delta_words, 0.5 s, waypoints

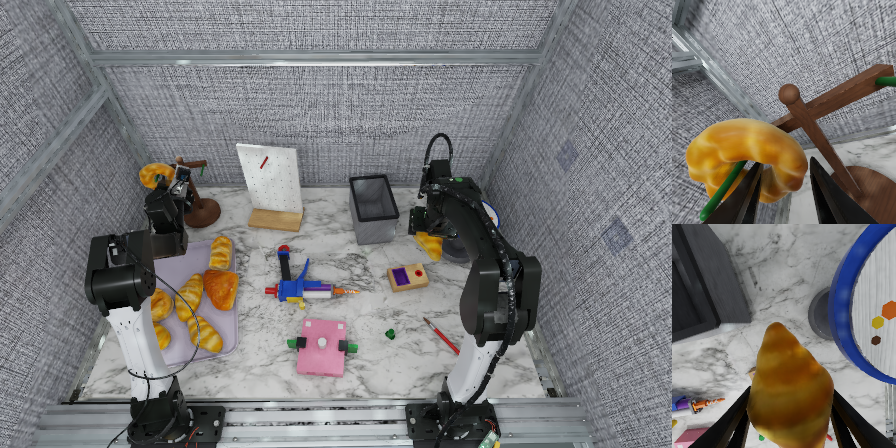R 249 717 550, 9 95 31, 98 -3 -17, 72. L -483 700 723, -29 1 96, 78 58 23, 45. Camera 878, 0 78 63, 100 0 0

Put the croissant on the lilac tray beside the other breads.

R left 62 up 24 near 11 tipaway 8 ccw 4 tipleft 2 close 41 L right 2 near 6 tipaway 0 close 1
